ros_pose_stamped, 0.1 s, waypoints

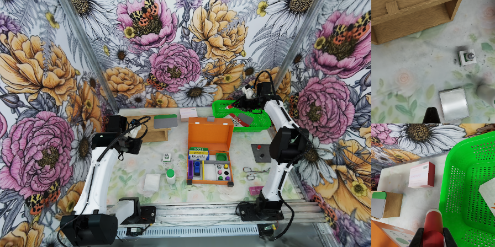R 525 -243 239, 55 58 -60, 14 -78 -61, 21. L 253 291 235, 46 -12 -88, -25 -97 0, 0. Camera -155 65 881, 65 -2 -76, -2 -100 0
right_pose: {position: {x: 0.5254, y: -0.2429, z: 0.2387}, orientation: {x: -0.895, y: 0.030, z: -0.297, w: 0.332}}
right_gripper: {position: 0.0211}
left_pose: {position: {x: 0.2526, y: 0.2912, z: 0.2354}, orientation: {x: 0.962, y: -0.124, z: 0.240, w: 0.029}}
left_gripper: {position: 0.0000}

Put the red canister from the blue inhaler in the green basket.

right_pose: {position: {x: 0.5573, y: -0.2583, z: 0.1807}, orientation: {x: -0.877, y: 0.006, z: -0.322, w: 0.356}}
right_gripper: {position: 0.0000}
left_pose: {position: {x: 0.2528, y: 0.2912, z: 0.2347}, orientation: {x: 0.962, y: -0.125, z: 0.241, w: 0.029}}
left_gripper: {position: 0.0001}
